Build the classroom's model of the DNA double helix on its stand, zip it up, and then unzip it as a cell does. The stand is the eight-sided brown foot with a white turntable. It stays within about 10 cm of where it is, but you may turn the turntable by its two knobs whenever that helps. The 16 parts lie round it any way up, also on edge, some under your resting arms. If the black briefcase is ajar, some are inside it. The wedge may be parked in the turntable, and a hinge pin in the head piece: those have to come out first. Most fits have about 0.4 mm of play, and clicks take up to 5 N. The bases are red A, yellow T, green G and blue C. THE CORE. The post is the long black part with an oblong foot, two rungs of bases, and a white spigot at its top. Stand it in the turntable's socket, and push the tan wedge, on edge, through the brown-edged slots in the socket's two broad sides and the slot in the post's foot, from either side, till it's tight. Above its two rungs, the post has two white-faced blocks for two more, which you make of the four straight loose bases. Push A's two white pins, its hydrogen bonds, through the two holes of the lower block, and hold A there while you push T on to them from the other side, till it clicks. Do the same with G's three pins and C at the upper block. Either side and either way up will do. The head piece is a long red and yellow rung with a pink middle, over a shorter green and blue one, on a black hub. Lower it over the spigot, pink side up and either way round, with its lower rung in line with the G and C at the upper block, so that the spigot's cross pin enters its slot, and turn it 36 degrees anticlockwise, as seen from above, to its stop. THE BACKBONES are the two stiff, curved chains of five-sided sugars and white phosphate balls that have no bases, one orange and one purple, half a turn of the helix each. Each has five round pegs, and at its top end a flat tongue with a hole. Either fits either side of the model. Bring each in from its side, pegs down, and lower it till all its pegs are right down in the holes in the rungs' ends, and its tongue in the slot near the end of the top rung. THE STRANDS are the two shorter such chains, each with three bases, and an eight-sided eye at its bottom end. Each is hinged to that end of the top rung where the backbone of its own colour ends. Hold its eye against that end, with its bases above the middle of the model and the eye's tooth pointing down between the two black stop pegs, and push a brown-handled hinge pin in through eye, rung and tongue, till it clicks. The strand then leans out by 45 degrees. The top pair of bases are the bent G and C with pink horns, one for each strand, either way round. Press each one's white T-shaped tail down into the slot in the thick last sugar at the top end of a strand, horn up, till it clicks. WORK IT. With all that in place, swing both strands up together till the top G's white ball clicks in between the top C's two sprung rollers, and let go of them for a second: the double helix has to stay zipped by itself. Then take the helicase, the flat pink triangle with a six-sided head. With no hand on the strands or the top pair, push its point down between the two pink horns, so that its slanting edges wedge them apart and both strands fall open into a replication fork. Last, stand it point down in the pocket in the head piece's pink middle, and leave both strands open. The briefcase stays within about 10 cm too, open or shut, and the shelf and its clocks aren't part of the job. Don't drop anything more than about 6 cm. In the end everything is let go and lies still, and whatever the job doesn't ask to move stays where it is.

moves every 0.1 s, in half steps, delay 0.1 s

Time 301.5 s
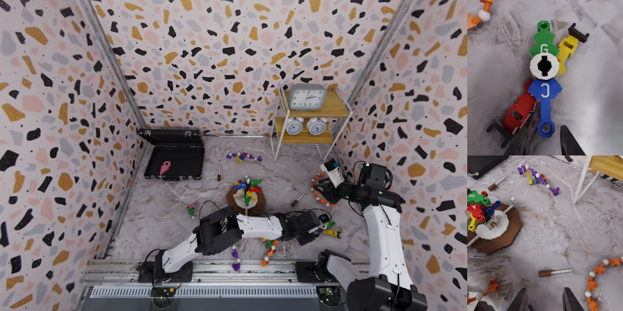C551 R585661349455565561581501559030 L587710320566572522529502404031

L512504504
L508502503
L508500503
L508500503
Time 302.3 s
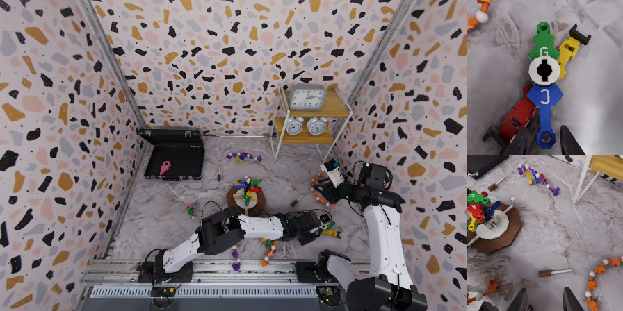C551 R585661349455565561581501559030 L589711321567571522530502404031

hold
hold
hold
hold
L500500500500500502469
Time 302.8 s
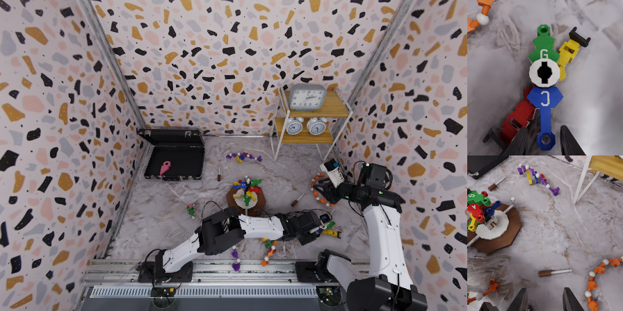C551 R585661349455565561581501559030 L589711321567571522530502404031

L500500500500500502469
L498502500500500502487
L496502499500500502486
L496502499500500502486
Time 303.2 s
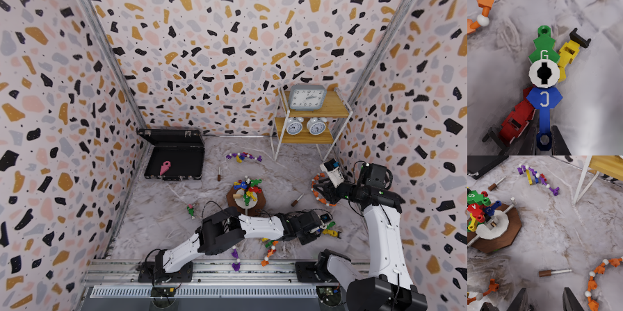C551 R585661349455565561581501559030 L589710321567570522530502405015

L492492499499500504490
L486482496497500508490
L490466497499500506490
L492450497
L498436500500500498490
L502422500501500494490
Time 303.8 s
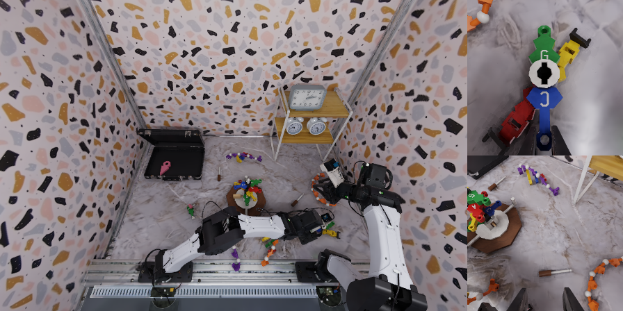C551 R585661349455565561581501559030 L589709321564573522530502405015

L504424501501500492490
L506428501502500488490
L506434501502500488490
L506436501504500488490
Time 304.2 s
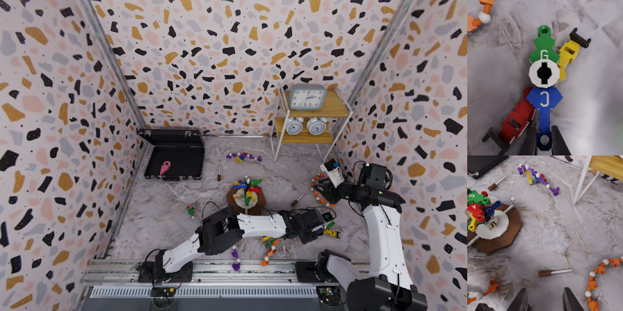C551 R585661349455565561581501559030 L588708321563575521530502405015

L506436499504500488490
L508434501504500486490
L508438503502500486490
L508456501501500490490
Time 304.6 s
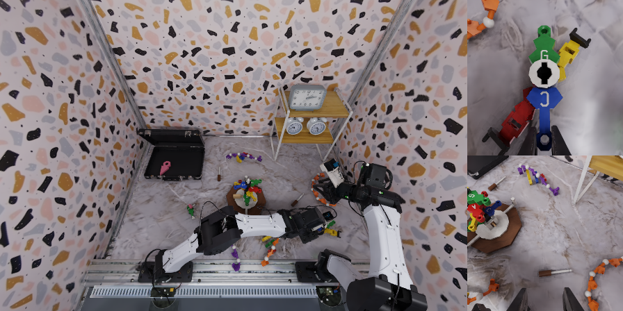C551 R585661349455565561581501559030 L588704321564574522530502405015

L506482501
L504504499
L502512500
L502512500
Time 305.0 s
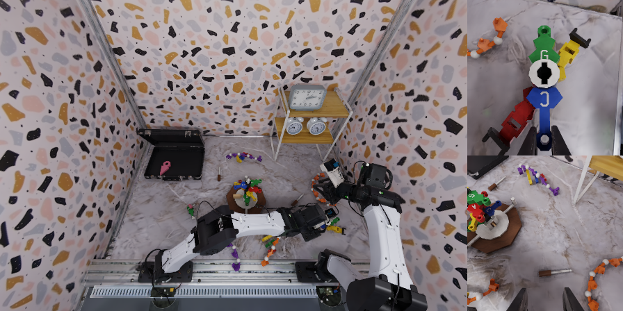C551 R585661349455565561581501559030 L589698321567571522530502405015

L502512500
L502512498
L502512498
L502512500
L500512500
L500512500
L500512500
L500512500
L498510500
L498506500
hold
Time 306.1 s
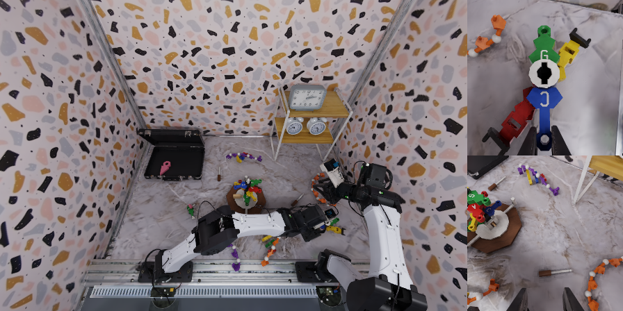C551 R585661349455565561581501559030 L589700321567571522530502405015

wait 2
L493472531496468483490
L493472531496468483490
L492476525498474486490
L494472513501486490490
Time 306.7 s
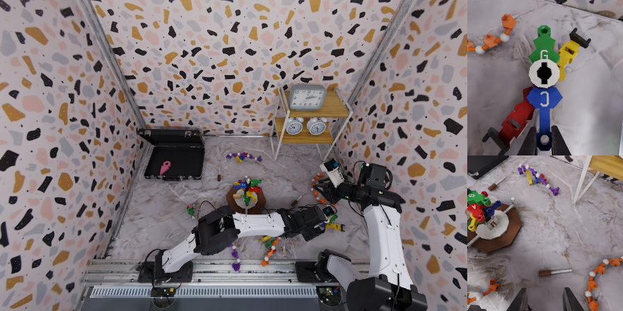C551 R585661349455565561581501559030 L589700323567569526538499407015

L495468509503492492490
L493470507503494494490
L491472505503496496490
L493472503
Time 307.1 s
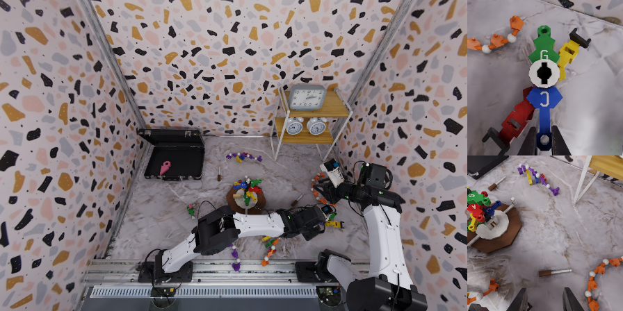C551 R585661349455565561581501559030 L589700324567568529542498409015

L498472502
L498482500
L498494500
L498506500
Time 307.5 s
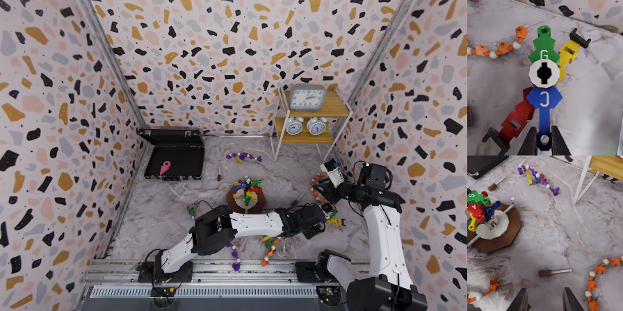C551 R585661349455565561581501559030 L589696324568566531543498410015

L498510500
L498510498
L498510498
L498508500
L498508500
L500508500
L500508498
L500506498
L490482527496472485490
L490482529496472485490
L493480523498476486490
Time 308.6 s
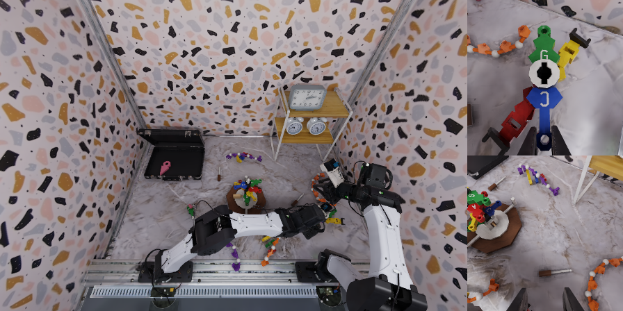C551 R585661349455565561581501559030 L588697325567566533546497411015

L504466517500488486490
L508460511502492486490
L507462509502496488490
L505464509501496490490
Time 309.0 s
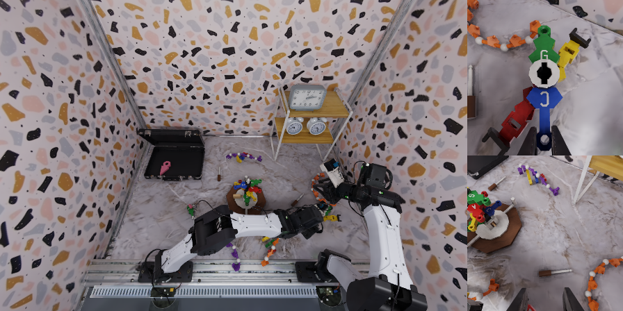C551 R585661349455565561581501559030 L587698327566566536552495415015

L505468507501498490490
L503478507501498494490
L501492506
L499504504
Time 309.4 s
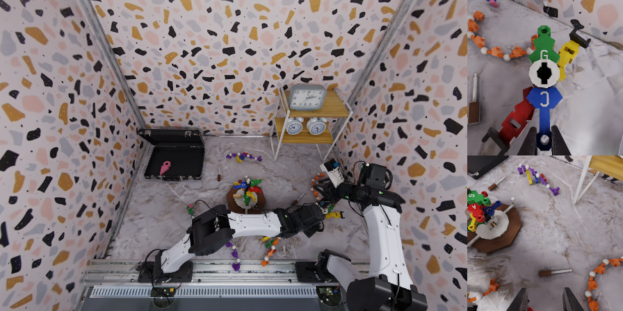C551 R585661349455565561581501559030 L588693327569562537552493415015

L499506504
L499506504
L499506504
L500506502
L500506500
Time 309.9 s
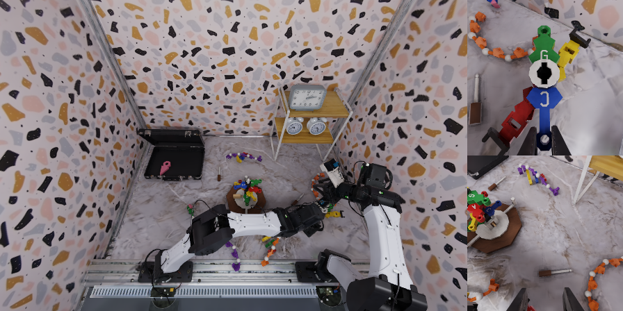C551 R585661349455565561581501559030 L587693328569562538553493415015

L500506498
L500506498
L500506498
L500504498
L500504498
L500504498
L500504498
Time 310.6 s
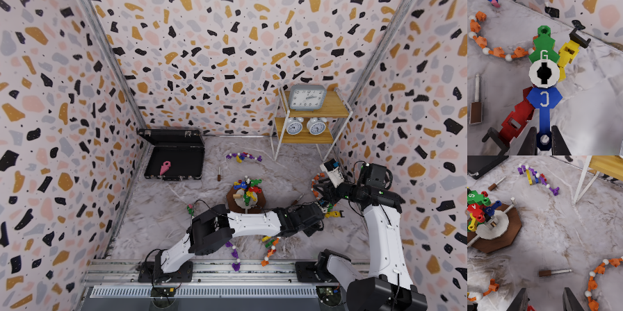C551 R585661349455565561581501559030 L587693328568563538553493415015

L502504498
L502504500
hold
hold
L502504500
L502504500
L502504500
L502504500
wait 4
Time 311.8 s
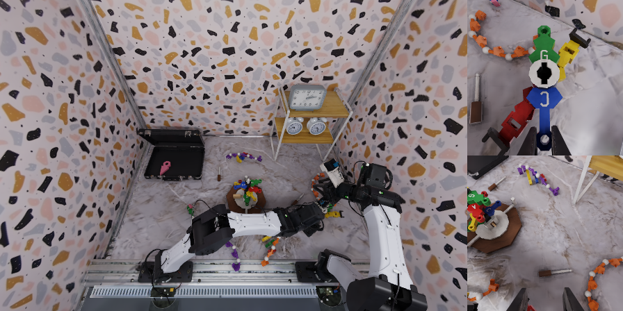C551 R585661349455565561581501559030 L587693328568563537553493415015

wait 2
L492494499500500498490
L484490498503500496490
L474488496
L462484497
L452462497
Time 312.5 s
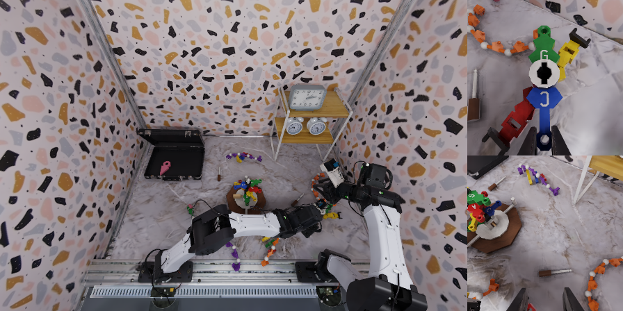C551 R585661349455565561581501559030 L585698327567565537553494415015

L448442498503502490490
L444434498504502488490
L442440496503504490490
L417444500501496490490
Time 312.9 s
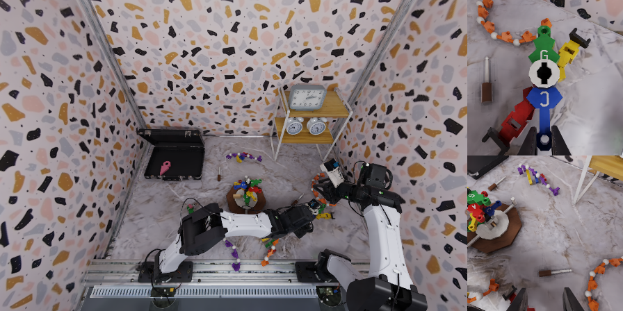C551 R585661349455565561581501559030 L577694327568563538553493416015

L388446504501488490490
L407438529497464477490
L444424554494440461490
L476418571492424446490
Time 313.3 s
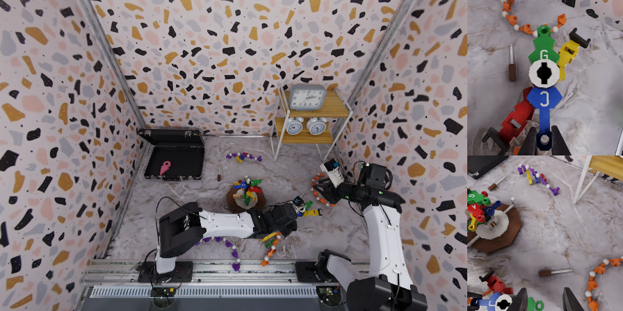C551 R585661349455565561581501559030 L564689328567561542559490420015

L471428575488418442490
L466430570489422440490
L463430563490426440490
L457430558491428436490
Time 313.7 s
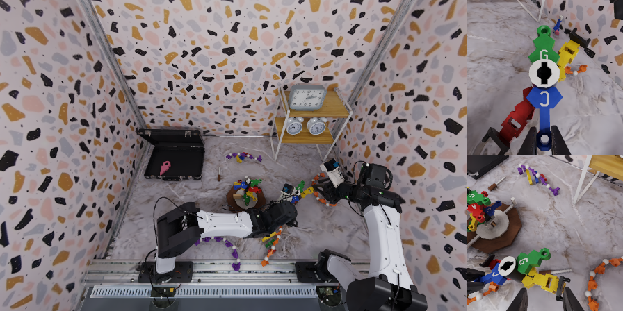C551 R585661349455565561581501559030 L563681338562547563578469446015

L452430554492428432490
L453438544493436438490
L455448534496446447490
L462462523496460461490
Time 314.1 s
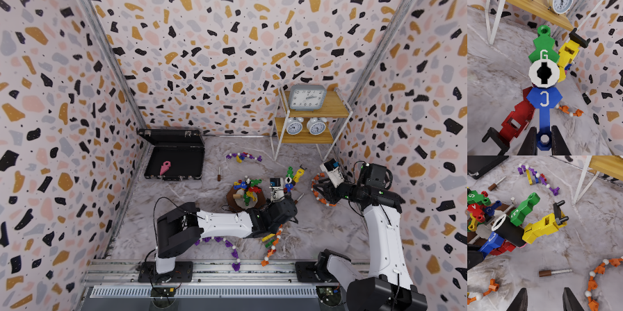C551 R585661349455565561581501559030 L559673345551533579578444473015

L470470514498470469490
L475478508499478478490
L477480505501482482490
L480486501499488490490
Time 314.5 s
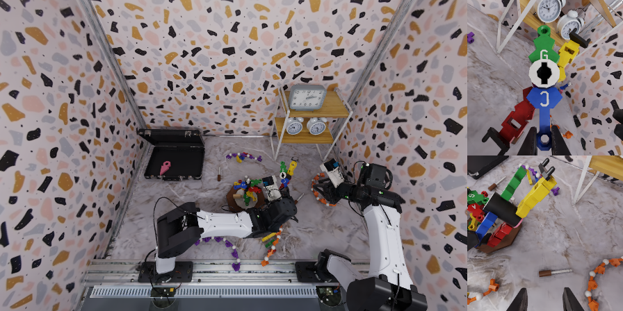C551 R585661349455565561581501559030 L556669349544527586571431485015

L482492497499492496490
R485488518486512524500 L484496496500494498490
R473476536475524549500 L486496496
R454466556462530565500 L486496496
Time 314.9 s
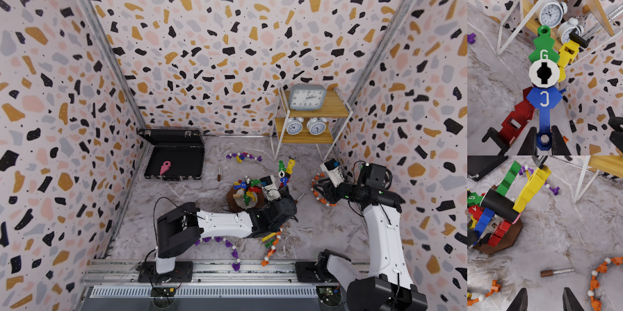C551 R583661350452565559583511555030 L556668349543526587569429487015

R442458568460530569500 L487498494
R436458567461526561500 L487498494
R438462564462520553500 L488498496
R448470553468514540500 L490496497
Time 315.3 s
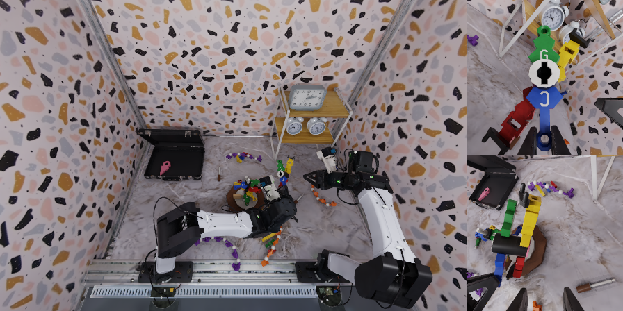C551 R574658359440561551580547538030 L555669349541525587569429488015

R455478544475510531500 L494494497
R465482533483508522500 L496494497
R470482528487506518500
R480482523494504511500 L500504498
